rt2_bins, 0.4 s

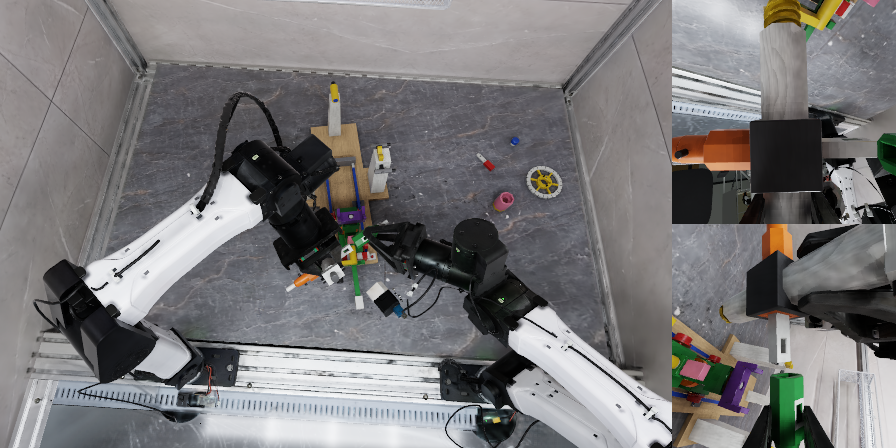R 233 -41 199, 39 87 -31, 12 29 95, 22. L 171 30 207, -36 -46 -81, 59 -79 18, 26. Camera 23 20 829, 34 1 -94, 6 -100 1

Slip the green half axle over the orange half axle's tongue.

0 128 128 129 128 128 128 233 128 128 128 128 128 128 223
